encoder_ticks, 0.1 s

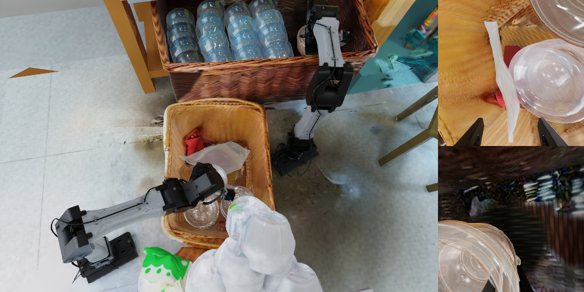R joints -32 93 93 -71 16 89, 275 -627 230, 11 -39 -91, -82 49 -31, 19. L joints -94 99 81 -41 -28 56, 48 -32 181, 43 -48 -76, -45 61 -65, 61. Camera -210 61 1079, 33 -18 -92, -48 -88 0
1684,3105,3102,1237,2231,3055,19,977,3177,2967,1580,1732,2682,61

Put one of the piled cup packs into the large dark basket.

1683,3117,3095,1229,2233,3054,0,991,3190,2966,1608,1747,2695,61
